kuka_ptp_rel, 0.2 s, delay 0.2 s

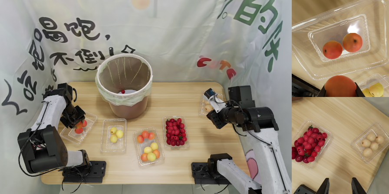R joints 7 51 66 -76 -7 -28, 189 -267 244, 47 18 -86, 56 -82 14, 34. L joints 14 77 54 -70 1 -34, 195 356 102, -4 -3 -100, 74 -68 -1, 34. Camera -152 21 898, 54 0 -84, 1 -100 1

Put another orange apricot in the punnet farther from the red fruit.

R: GRIP(34.4)
L: PTP_REL {A1 1.84, A2 2.31, A3 1.70, A4 0.34, A5 0.18, A6 -1.30}
L: GRIP(29.5)
